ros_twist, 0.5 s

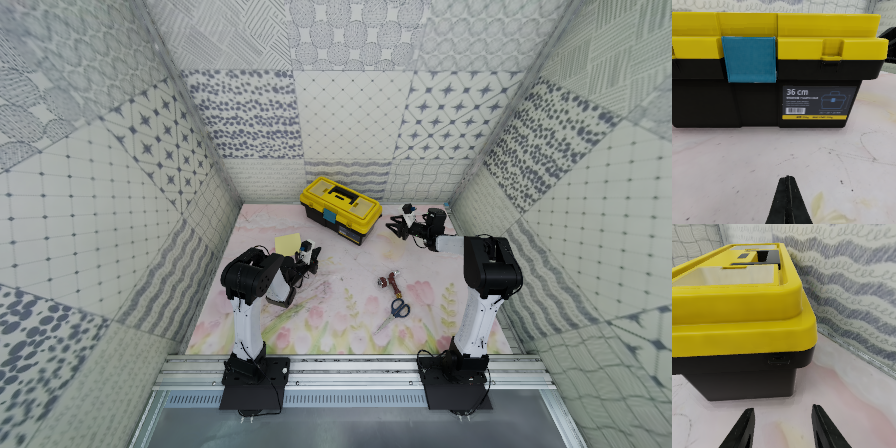R 523 -188 117, 58 77 -27, 80 -60 0, 41. L 406 129 75, 81 -57 -12, -58 -82 1, 0. Camera -44 61 802, 63 -1 -78, -1 -100 1

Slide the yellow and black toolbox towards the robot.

right_twist: {linear: {x: -0.001, y: -0.001, z: -0.001}, angular: {x: 0.00, y: 0.00, z: 0.00}}
right_gripper: {position: 0.040}
left_twist: {linear: {x: 0.000, y: 0.000, z: 0.000}, angular: {x: 0.00, y: 0.00, z: 0.00}}
left_gripper: {position: 0.000}
